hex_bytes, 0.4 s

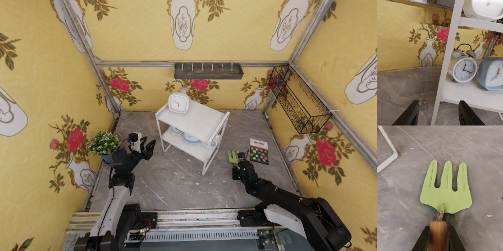R 292 863 397, -4 67 74, 100 -3 8, 20. L -189 651 441, 43 7 90, 90 -14 -42, 50. Camera 894, 1 77 64, 100 -1 0

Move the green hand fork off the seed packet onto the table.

74760275D6F284F8C9EB1800800800800800800742
